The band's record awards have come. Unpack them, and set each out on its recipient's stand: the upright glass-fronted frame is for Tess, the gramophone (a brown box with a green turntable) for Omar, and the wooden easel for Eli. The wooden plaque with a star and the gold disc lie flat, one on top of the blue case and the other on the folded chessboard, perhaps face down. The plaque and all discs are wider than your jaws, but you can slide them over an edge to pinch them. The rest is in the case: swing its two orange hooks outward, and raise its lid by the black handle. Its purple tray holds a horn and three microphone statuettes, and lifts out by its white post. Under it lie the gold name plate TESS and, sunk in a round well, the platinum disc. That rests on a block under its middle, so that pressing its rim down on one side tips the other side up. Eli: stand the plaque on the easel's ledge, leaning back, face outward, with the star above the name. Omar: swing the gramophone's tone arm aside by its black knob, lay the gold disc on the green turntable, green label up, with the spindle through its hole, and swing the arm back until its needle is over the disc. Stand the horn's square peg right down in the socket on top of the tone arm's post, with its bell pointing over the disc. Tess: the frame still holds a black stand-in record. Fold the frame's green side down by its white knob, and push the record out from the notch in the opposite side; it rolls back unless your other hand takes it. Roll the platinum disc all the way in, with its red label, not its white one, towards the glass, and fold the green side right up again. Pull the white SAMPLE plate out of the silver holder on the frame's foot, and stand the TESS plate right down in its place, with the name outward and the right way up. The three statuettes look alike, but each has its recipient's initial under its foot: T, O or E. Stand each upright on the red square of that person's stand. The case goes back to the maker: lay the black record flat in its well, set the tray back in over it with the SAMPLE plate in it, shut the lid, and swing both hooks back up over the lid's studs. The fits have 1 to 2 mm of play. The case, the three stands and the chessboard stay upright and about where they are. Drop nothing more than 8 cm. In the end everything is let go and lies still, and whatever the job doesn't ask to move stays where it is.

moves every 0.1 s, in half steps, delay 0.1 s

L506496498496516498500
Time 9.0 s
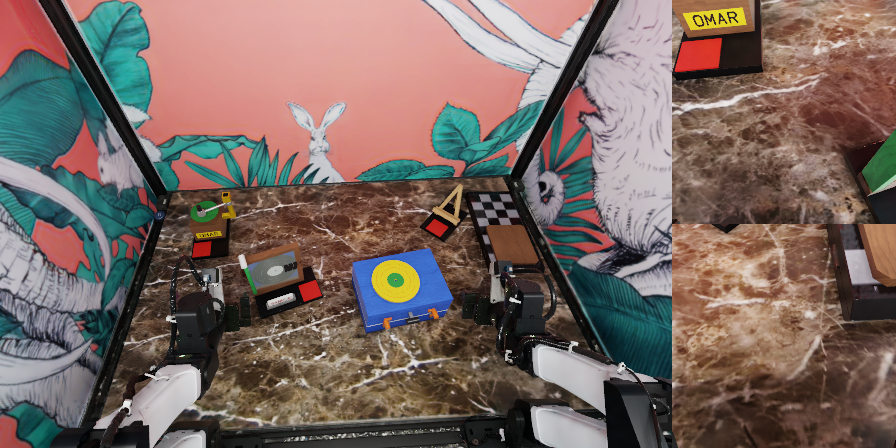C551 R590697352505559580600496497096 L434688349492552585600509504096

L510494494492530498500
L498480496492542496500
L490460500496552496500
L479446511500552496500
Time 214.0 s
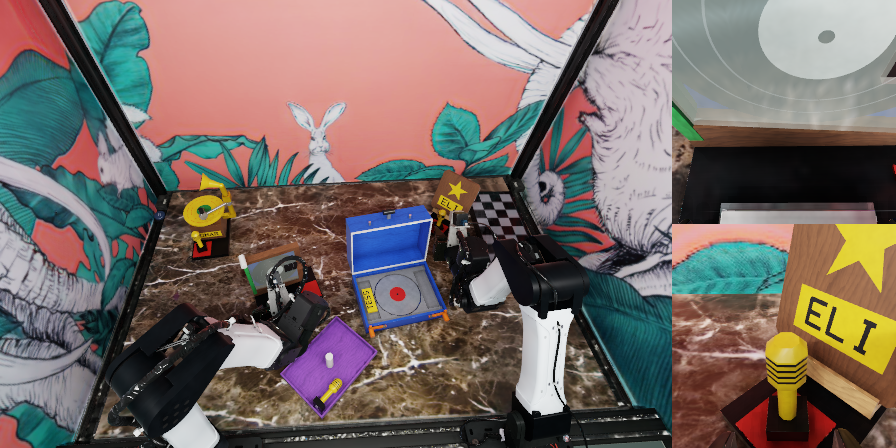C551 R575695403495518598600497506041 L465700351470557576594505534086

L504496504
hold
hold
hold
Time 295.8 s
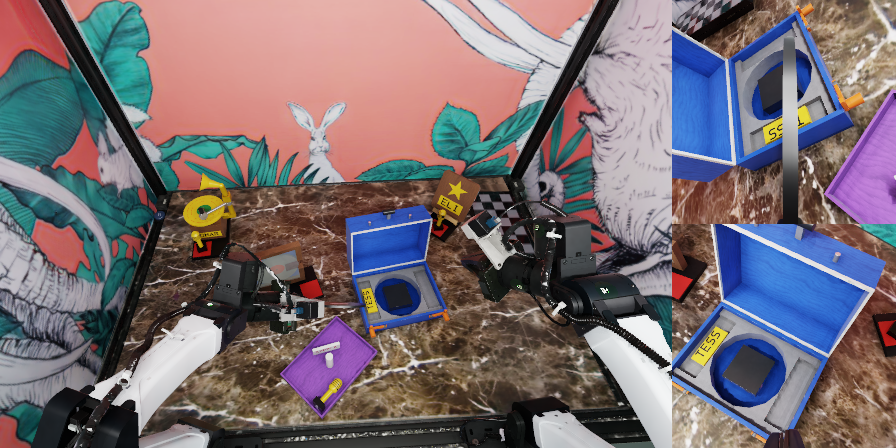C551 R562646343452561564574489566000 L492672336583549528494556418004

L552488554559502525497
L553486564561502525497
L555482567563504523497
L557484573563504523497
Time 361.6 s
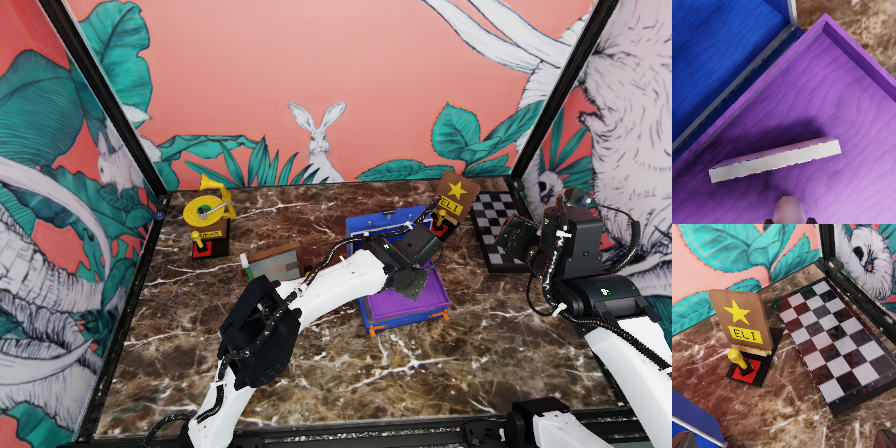C551 R592637356524545586591520464077 L540683355528587540581501441016

L488520509502494504490
L488526509500494504490
L486526509500494504490
L484526507500496506490
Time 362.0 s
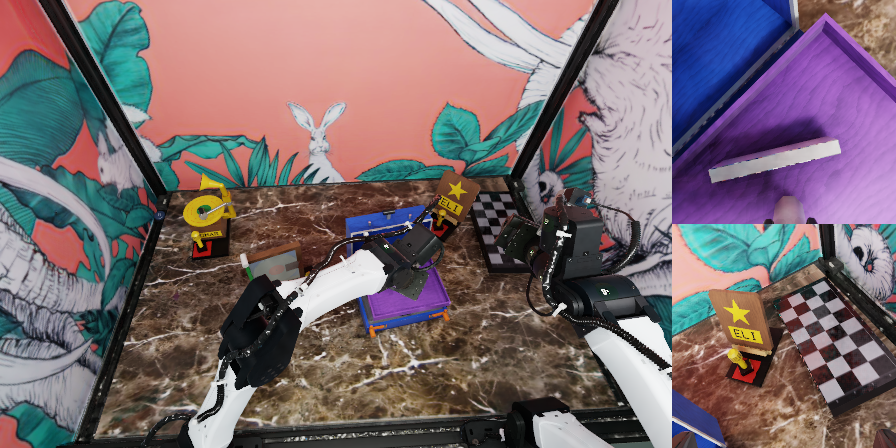C551 R592637356524545586591520464077 L540683356528587541581501442016

L486528503498498506490
L486526499498498506490
L486526499498498506490
L486522497
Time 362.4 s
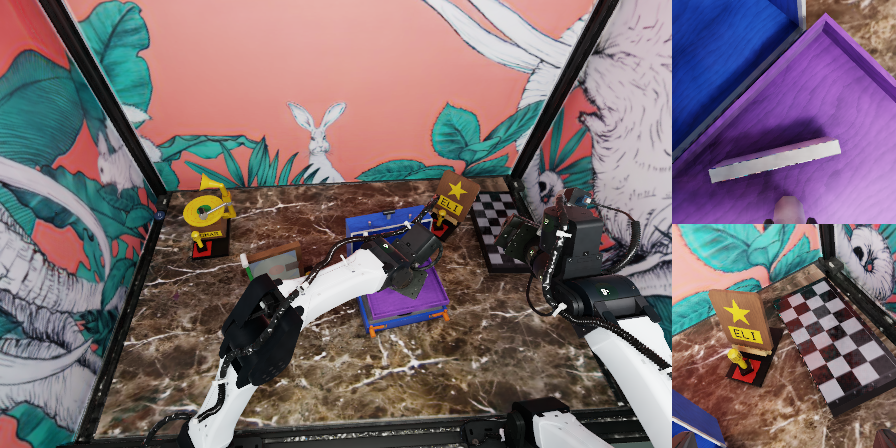C551 R592637356524545586591520464077 L540684356528587541582501442016

L486520497
L486522497
L488518497
L492510502
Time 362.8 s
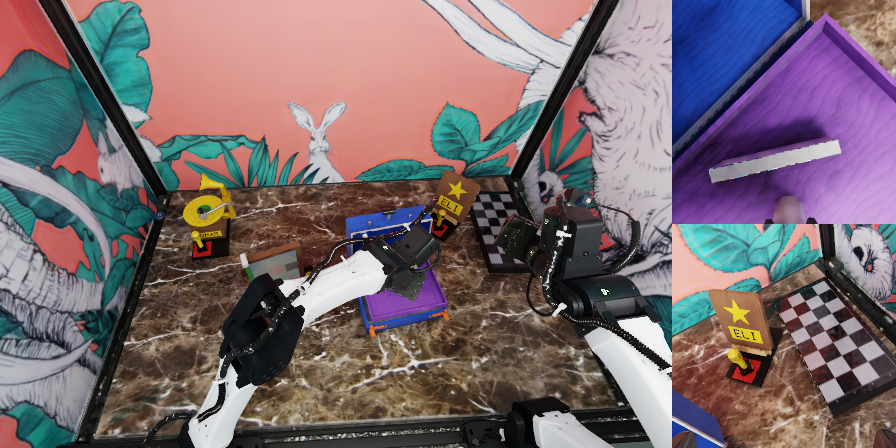C551 R592637356524545586591520464077 L539686356526588540582502442016

L496502504
hold
hold
hold
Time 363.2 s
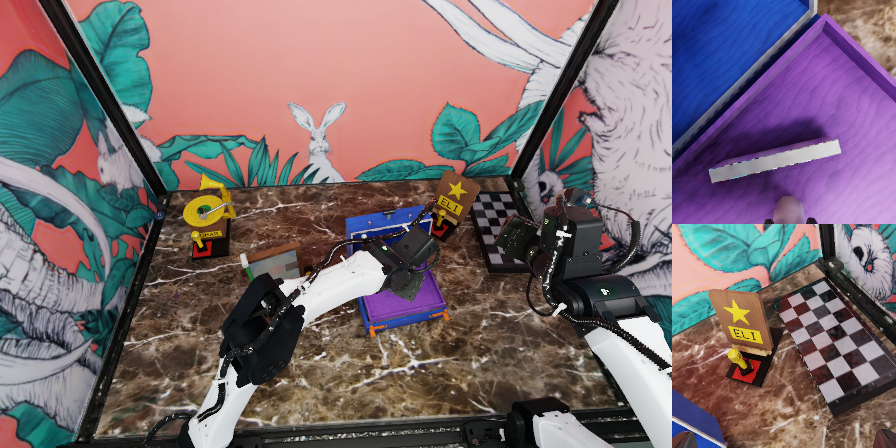C551 R592637356524545586591520464077 L539687356526588540582502443016

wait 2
L500504498
L500508498
L500510498
L502510498
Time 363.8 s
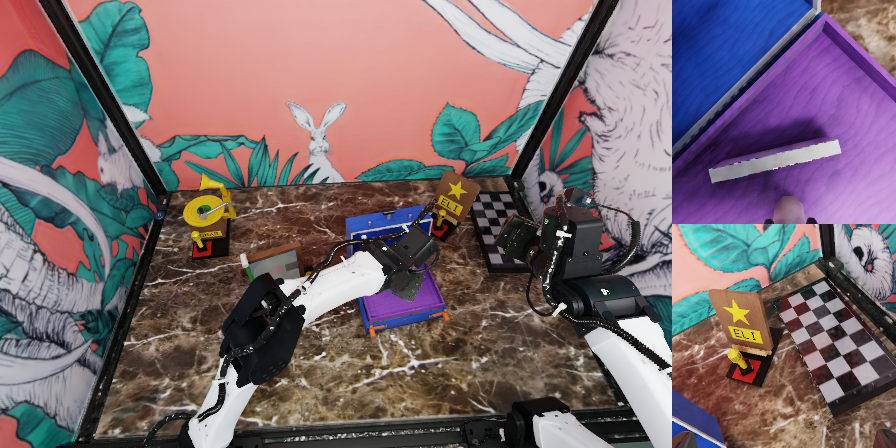C551 R592637356524545586591520464077 L538688356525588540582503443016

L502510500
L502510500
L502506500
L502504500
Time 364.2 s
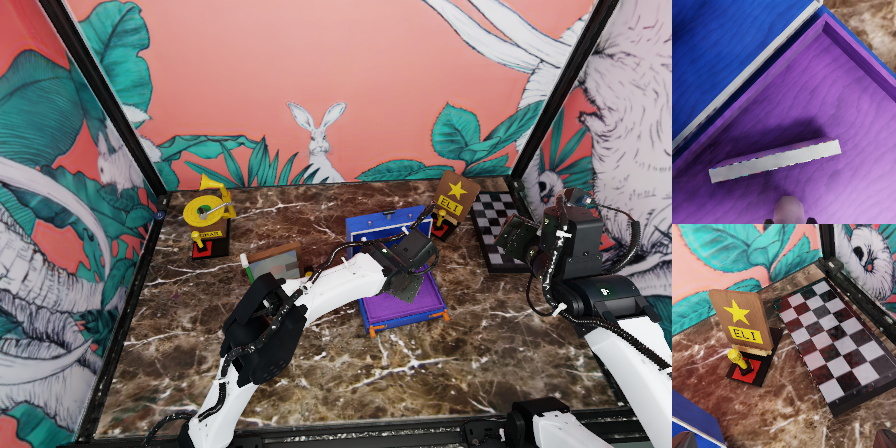C551 R592637356524545586591520464077 L538689356525588540582503443016

hold
hold
hold
hold
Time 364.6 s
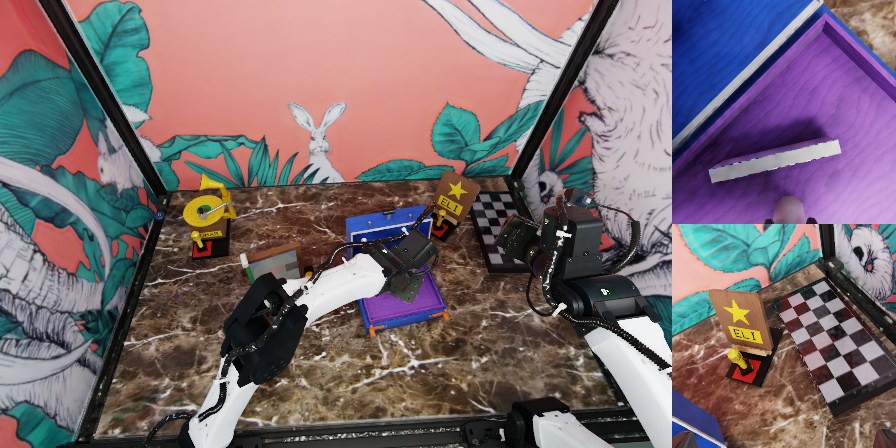C551 R592637356524545586591520464077 L538690356525588540582503443016

L502504496
L504508494
L502506494
L502502496
L502502496500502500520
L502502496500502500520
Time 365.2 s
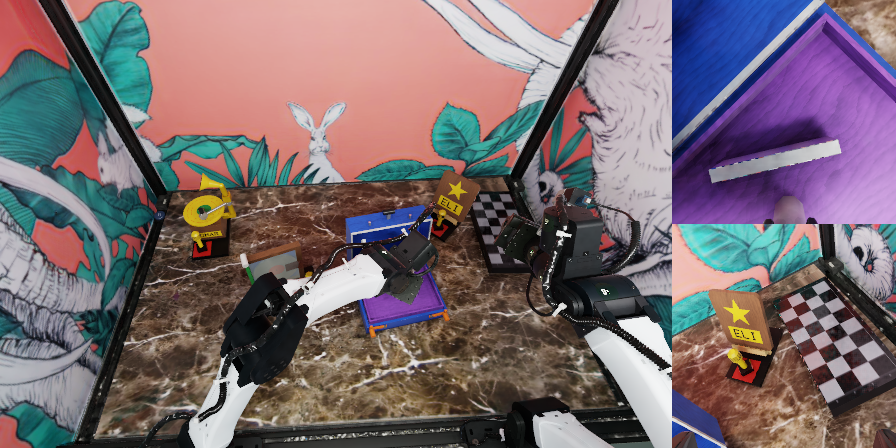C551 R592637356524545586591520464077 L538690356525588541582503443017

L502502494500502500516
L500502494
L500502494
L500498496
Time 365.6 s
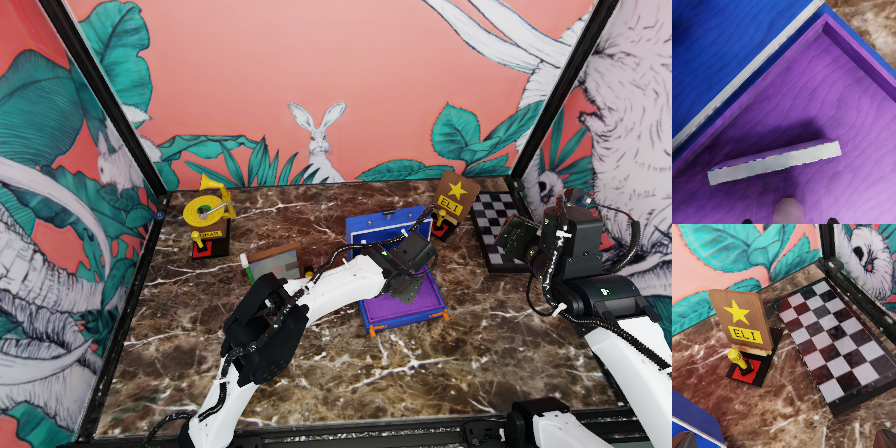C551 R592637356524545586591520464077 L538691356525588541582503443034

L498468490
L497440484
L497432484
R473508511494492496500 L501414486504500494500
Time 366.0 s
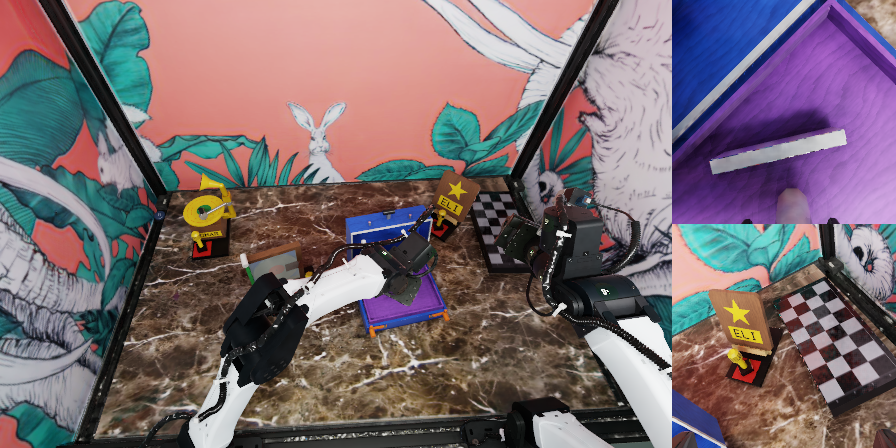C551 R592637356524545586591520464077 L537691355523589539582504443034

R447516524488484491500 L501404486506502492500
R453514522488486493500 L500414490506500492500
R449502522490486494468 L502412494506498490500
R447486524496484492468 L500414498508498490500
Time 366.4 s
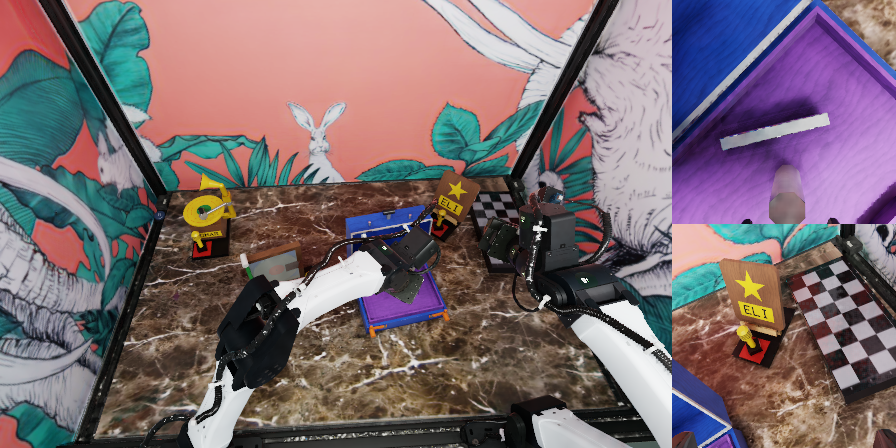C551 R586642358519552583594515469070 L537684354524589539582504442034

R433482529494480492483 L472422495510492490500
R424492533492476492500 L444424495513486489500
R427496531490476492500 L424428489513482489500
R427498529490476492500 L422432488511482488500
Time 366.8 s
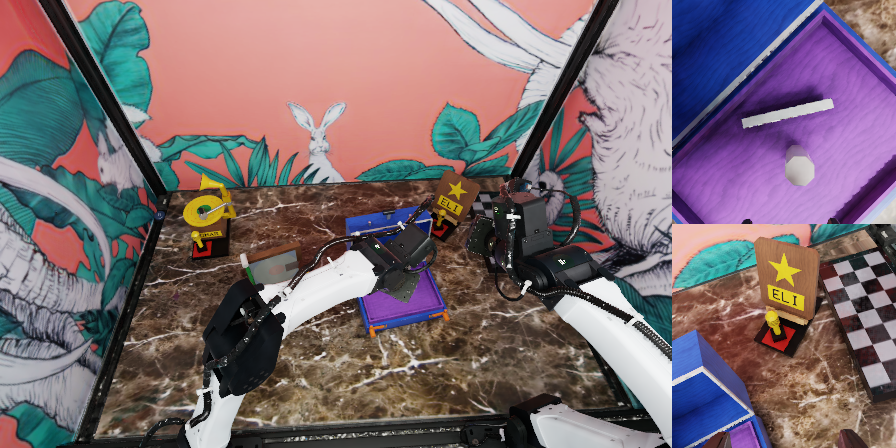C551 R575643363511556582597511479046 L532678351524588541583504444034

R427496529490476492500 L424436495511480488500
R425496529488476491500 L424442493510480490500
R425498527488474491500 L422446490510480490500
R423500527486472493500 L422446488510480490500
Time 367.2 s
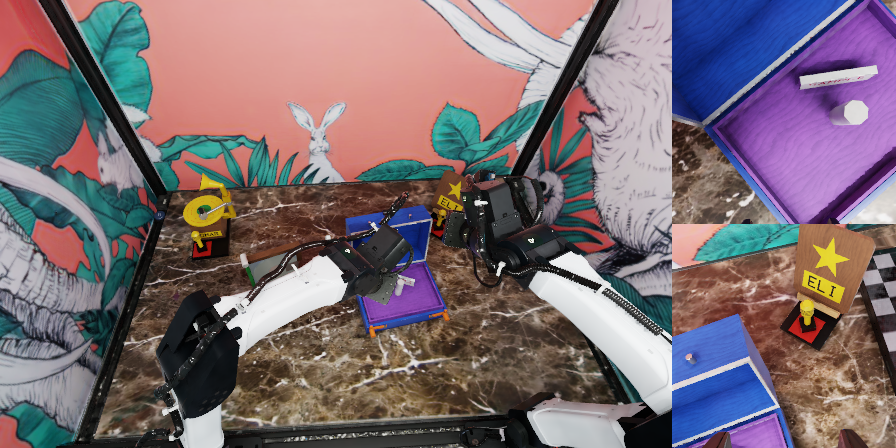C551 R563645368505561579599505490046 L520672348522586546587504451034

R423504525486472493500 L420448492512480491500
R419504524486472493500 L418448494512478491500
R417506522486470493500 L416452494512478491500
R419508522484470493500 L416456494510478492500
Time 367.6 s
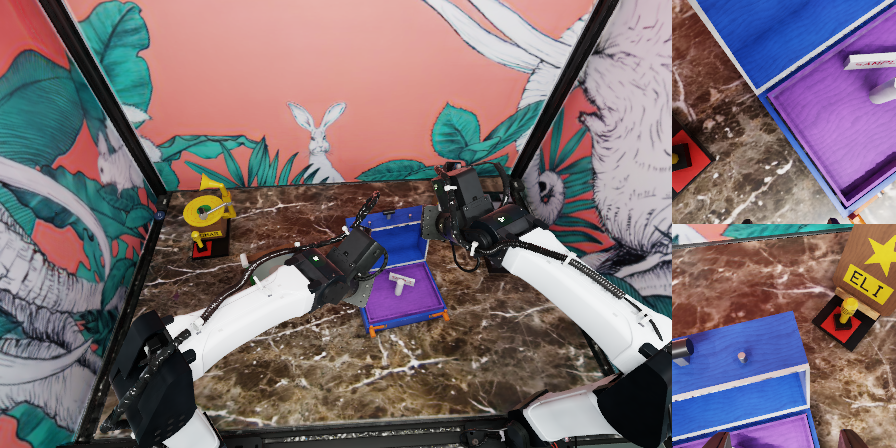C551 R552647372498567574600501502046 L507668345520584551591503459034

R421508522484470493500 L414458492510478492500
R419508522484472491500 L410462490508476494500
R419508524484472493500 L408466488508476494500
R417508524486472493500 L408466490508476496500
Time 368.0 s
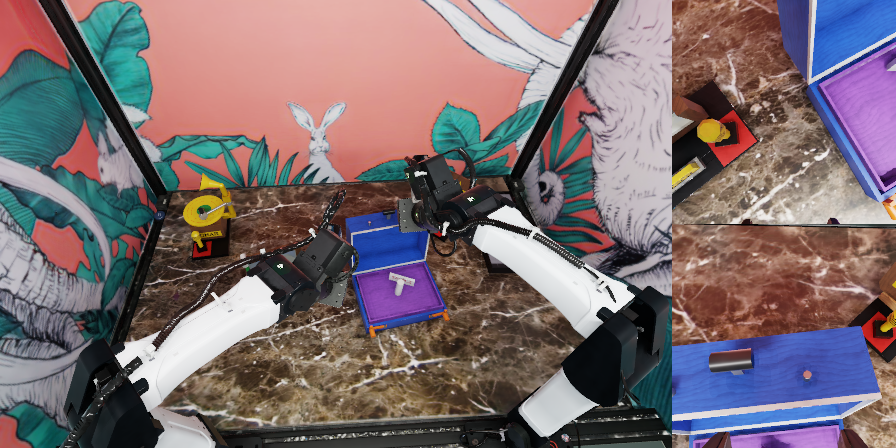C551 R540649377492572569599498514046 L494663344516581556595502469034

R451520524488482495500 L410468490510476496500
R483530521490490498500 L410470490510476496500
R502526510492496500500 L410472490508476496500
R500512504496496502500 L410470490508476494500
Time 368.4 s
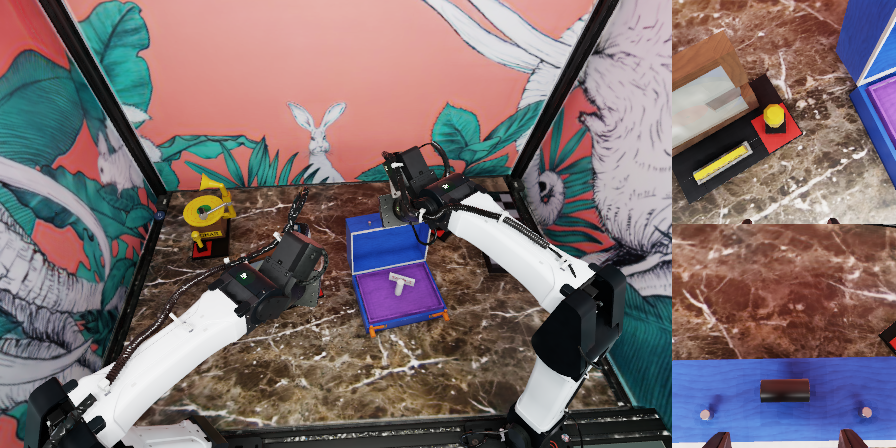C551 R533652381488576564598497522046 L481659343511578561598501480034

R500508504 L412470490508478494500
R496506502 L414474488508480494500
R498506502 L416474488508480494500
R498506502 L420476488508482494500
